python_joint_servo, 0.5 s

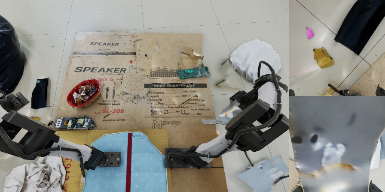R joints -45 109 84 -62 4 10, 249 -487 106, -1 -8 -100, -82 -57 5, 74. L joints 62 109 94 -53 8 16, 226 612 176, 29 29 -91, 71 -70 0, 92. Camera -1 -2 834, 40 1 -92, 0 -100 -1
right.servo_j([-0.787, 1.899, 1.462, -1.087, 0.076, 0.178])
right.gripper.move(0.074)
left.servo_j([1.090, 1.902, 1.645, -0.920, 0.135, 0.275])
left.gripper.move(0.092)

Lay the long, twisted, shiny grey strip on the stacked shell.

right.servo_j([-0.895, 2.208, 1.752, -1.056, 0.035, -0.399])
right.gripper.move(0.034)
left.gripper.move(0.091)
